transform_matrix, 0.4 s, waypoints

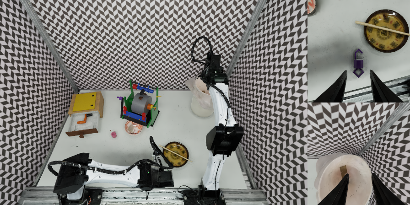R 556 -392 337, 75 -43 -50, -21 -88 43, 50. L 117 -61 68, 49 -12 -86, -23 -97 0, 52. Camera -103 -68 887, 63 2 -78, 1 -100 -1
right matrix: 0.628 -0.214 0.748 0.556 0.215 -0.876 -0.431 -0.392 0.748 0.432 -0.504 0.337; gripper: 0.050
left matrix: 0.838 -0.234 0.493 0.117 -0.199 -0.972 -0.123 -0.061 0.508 0.005 -0.861 0.068; gripper: 0.052

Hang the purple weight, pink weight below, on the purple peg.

right gripper: 0.051
left matrix: 0.840 -0.243 0.486 0.124 -0.205 -0.970 -0.130 -0.063 0.503 0.009 -0.865 0.039; gripper: 0.051
